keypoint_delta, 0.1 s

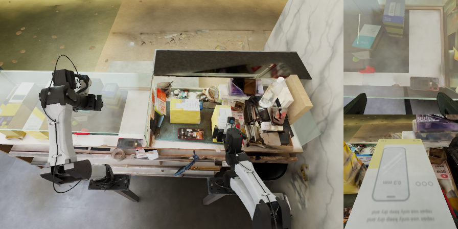R 286 823 448, 9 44 89, 100 -1 -9, 92. L -372 626 465, 0 86 50, 100 1 -1, 92. Camera 940, 0 84 55, 100 1 0

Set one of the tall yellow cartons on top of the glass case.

R501507503495504496495506500 L500500500
